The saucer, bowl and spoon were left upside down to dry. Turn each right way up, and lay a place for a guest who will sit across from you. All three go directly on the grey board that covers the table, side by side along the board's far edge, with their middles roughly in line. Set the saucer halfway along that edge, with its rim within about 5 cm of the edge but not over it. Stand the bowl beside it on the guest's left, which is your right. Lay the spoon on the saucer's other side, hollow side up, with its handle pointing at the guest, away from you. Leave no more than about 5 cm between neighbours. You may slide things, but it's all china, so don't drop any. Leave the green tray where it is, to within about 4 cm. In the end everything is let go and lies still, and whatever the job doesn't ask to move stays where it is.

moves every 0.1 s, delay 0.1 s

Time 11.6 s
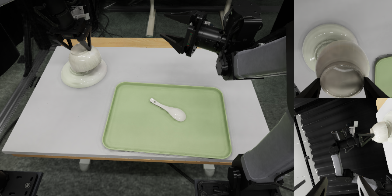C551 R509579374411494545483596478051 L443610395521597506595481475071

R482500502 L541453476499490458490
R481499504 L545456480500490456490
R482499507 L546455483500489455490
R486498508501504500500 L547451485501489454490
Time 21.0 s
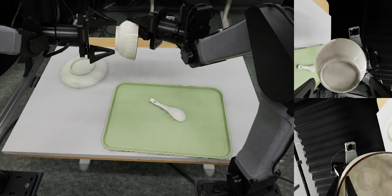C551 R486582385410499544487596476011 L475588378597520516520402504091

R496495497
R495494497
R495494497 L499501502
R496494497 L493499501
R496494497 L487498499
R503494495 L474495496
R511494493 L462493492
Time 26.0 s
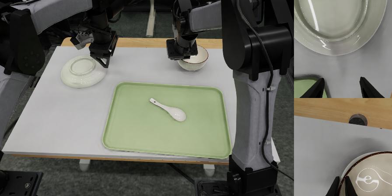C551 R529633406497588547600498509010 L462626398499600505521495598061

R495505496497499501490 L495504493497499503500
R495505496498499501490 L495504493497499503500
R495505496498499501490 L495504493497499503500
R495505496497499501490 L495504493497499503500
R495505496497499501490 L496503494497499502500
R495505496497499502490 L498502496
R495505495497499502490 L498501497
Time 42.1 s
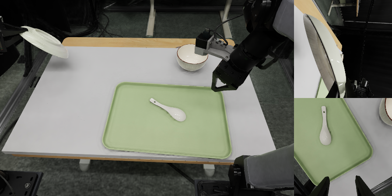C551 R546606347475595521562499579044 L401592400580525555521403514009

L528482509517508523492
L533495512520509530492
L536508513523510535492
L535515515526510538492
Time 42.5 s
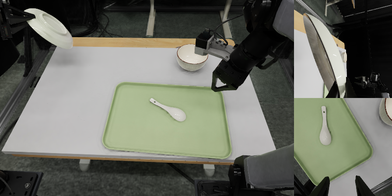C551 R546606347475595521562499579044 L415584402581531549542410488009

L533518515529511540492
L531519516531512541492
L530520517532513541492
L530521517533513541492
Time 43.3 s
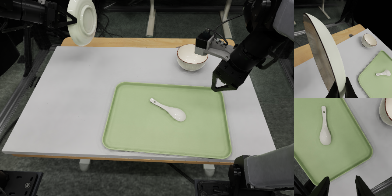C551 R546606347475595521562499579044 L445589402572552545563478425009

L528533517535516540492
L529533518536516540492
L529532517538517539492
L529532517539517539492
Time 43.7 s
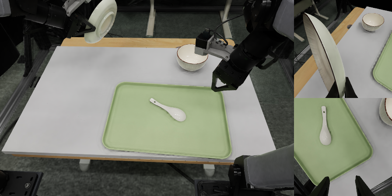C551 R546606347475595521562499579044 L459595399566560545542521412009

L528534514539517538492
L528539512538516538492
L527542509538516539492
L527540508538516538492
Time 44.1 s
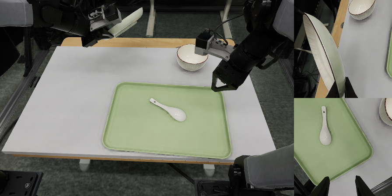C551 R546606347475595521562499579044 L473603395560563549505559419009

L524539507537514536492
L521537508536512533492
L513541512531507527492
L506545515526503521492
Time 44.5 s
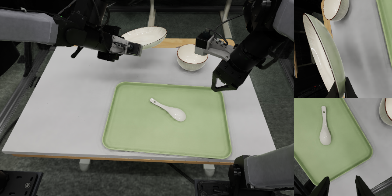C551 R546606347475595521562499579044 L485613390556564553468575443009

L497546519519498514492
L491545520515494509492
L490539520512492505492
L491533519511491503492
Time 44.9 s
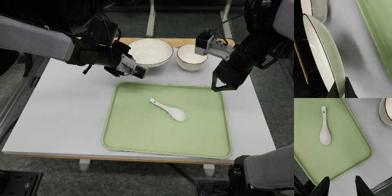C551 R546606347475595521562499579044 L486626389553565555456576452009

L492529518510491501492
L492527517509491501492
L492527515508492501492
L491527514507492502492
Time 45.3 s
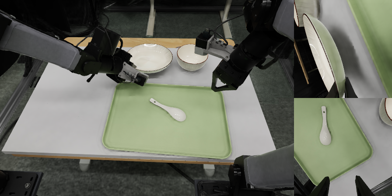C551 R546606347475595521562499579044 L486633391553563557457578454009

L490525512507491502492
L489522512506491502492
L488518511506491502492
L489514511506491502492
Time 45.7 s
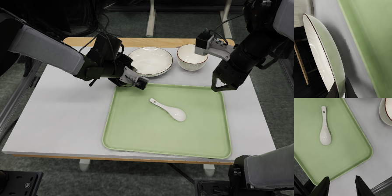C551 R546606347475595521562499579044 L487636391553563557457578455009

L488513511506491502492
L488513511506491502492
L488514510505491502492
L487515510505491503492
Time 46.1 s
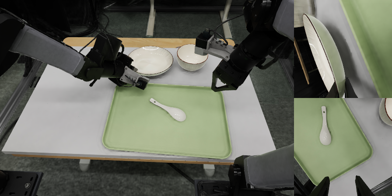C551 R546606347475595521562499579044 L487636392554561558458579456009

L487515509505491503492
L487516509505491503492
L487516509505491503492
L487515509505491503492
L487515509505491503492
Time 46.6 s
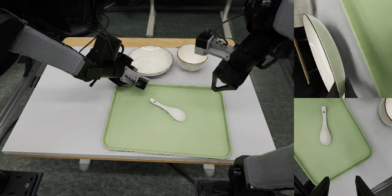C551 R546606347475595521562499579044 L487636392554561558458579456009

L487515509505491503492
L487515510505491503492
L487515509505491503492
L487515510505491503492
L487515510505491503492
L487515510505491503492
L487515509505491503492
L487515509505491503492
L488513509504492503492
L489510509504492503492
L489510508503492503492
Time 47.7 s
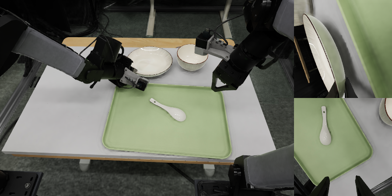C551 R546606347475595521562499579044 L487637392553561559458579456009

L489509508503492503492
L489510508503493503492
L489510508503493503492
L490509508503493503492
L490509507502493503492
L491509507501493504492
L491509507500494504492
L492509506499494505492
L492508506499494505492
L492507506499494505492
L492507506498494505492
L492507506499494505518
L492507505499494505518
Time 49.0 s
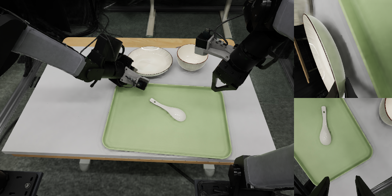C551 R546606347475595521562499579044 L487637392552562559457579455011

L491507504499494505514
L490508504499494505500
L488506501499494505500
L486504499499494505500
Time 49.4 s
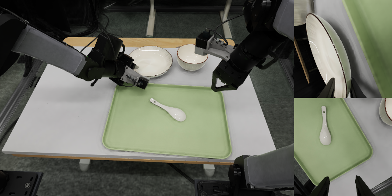C551 R546606347475595521562499579044 L487636393552562559457579455026

L482498493499494505500
L478492487499494505500
L473479481499494505500
L471469478499494504500
L471464479496492501540
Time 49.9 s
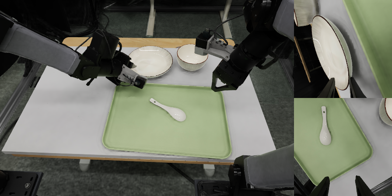C551 R546606347475595521562499579044 L485627389554560560458580457026

L469469478493489499540
L470486479485485494534
L471500480478482489513
L475511483473479482507
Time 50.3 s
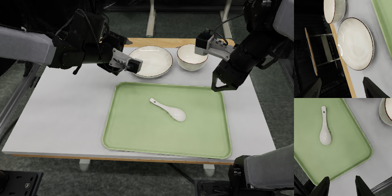C551 R546606347475595521562499579044 L482609385558553562472585454078

L477516485470477477500
L477515487468476473500
L478510491468475470500
L480504493468475467500
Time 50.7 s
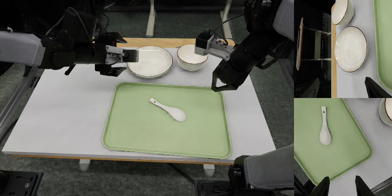C551 R546606347475595521562499579044 L480609380562553558501573431078

L483499494469475466500
L485497494468476465500
L485496494468477465500
L485495494467478465500
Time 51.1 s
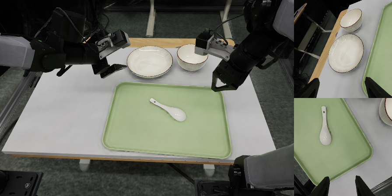C551 R546606347475595521562499579044 L478605378569547555535545418078

L485496494466479465500
L485495493465480466500
L485496493465481466500
L484495492464482467500
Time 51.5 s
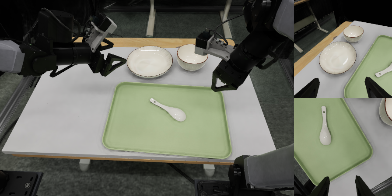C551 R546606347475595521562499579044 L476600375576539552556503417078

L484495492463483467500
R494504504 L484495492462484467500
R489508507 L485496491461485467500
R478515511 L485497490460487468500
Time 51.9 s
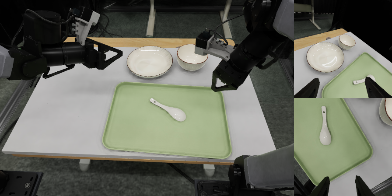C551 R545606347475594521561499579044 L474595372581531549558458430078

R470523516 L485497490460488468500
R463532518498502499500 L484496490459489469500
R460539518497504498500 L484497489458490470500
R458541516498505497500 L484497488458491471500
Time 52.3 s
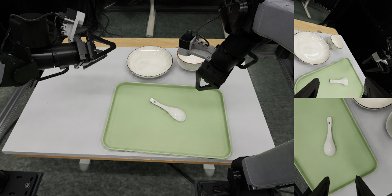C551 R533611351472594519557500582044 L471591368587523544543421456078

R456541515500507497500 L485498487457493471500
R460537512501507498500 L485500488458494473500
R464535510502507498500 L485500489459495475500
R473529508502507498500 L487502492466495480500
